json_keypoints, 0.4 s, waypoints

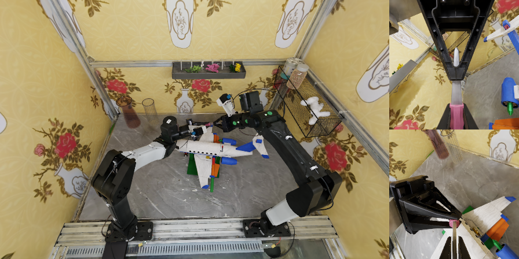R 365 -91 322, 43 67 -60, 63 -70 -33, 8. L 385 -51 291, 33 -94 3, -63 -24 -74, 13. Camera -109 17 849, 64 -1 -77, -2 -100 0
{"right": {"points": [312.9, -172.0, 393.6, 356.0, -81.5, 326.2, 374.1, -101.4, 316.9]}, "left": {"points": [345.2, 61.7, 287.5, 374.5, -55.5, 278.6, 395.3, -47.5, 303.0]}}

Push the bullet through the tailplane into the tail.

{"right": {"points": [311.1, -176.9, 397.0, 348.7, -80.2, 332.5, 377.8, -112.5, 317.5]}, "left": {"points": [345.1, 61.7, 286.7, 379.4, -53.6, 281.9, 392.1, -48.7, 296.6]}}
